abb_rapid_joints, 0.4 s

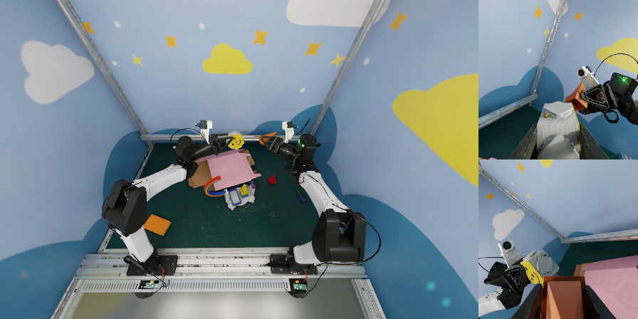R joints 0 88 66 21 -53 47, 438 -178 341, 62 79 -1, 53 -42 -74, 38. L joints -26 108 78 47 39 -33, 441 -21 353, 40 -89 22, -88 -30 37, 38. Camera -52 -56 800, 63 -2 -78, -1 -100 2
T_ROB_R: MoveAbsJ [0.0,88.2,66.4,20.6,-53.0,46.8], vmax, fine, tool0;
T_ROB_R: g_MoveTo 37.6;
T_ROB_L: MoveAbsJ [-25.9,107.9,77.5,47.1,39.5,-33.3], vmax, fine, tool0;
T_ROB_L: g_MoveTo 38.1;

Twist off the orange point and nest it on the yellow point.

T_ROB_R: MoveAbsJ [-0.8,77.6,62.0,-8.0,-45.7,18.9], vmax, fine, tool0;
T_ROB_R: g_MoveTo 31.3;
T_ROB_L: MoveAbsJ [-29.7,87.9,71.8,18.5,19.1,-20.2], vmax, fine, tool0;
T_ROB_L: g_MoveTo 0.0;
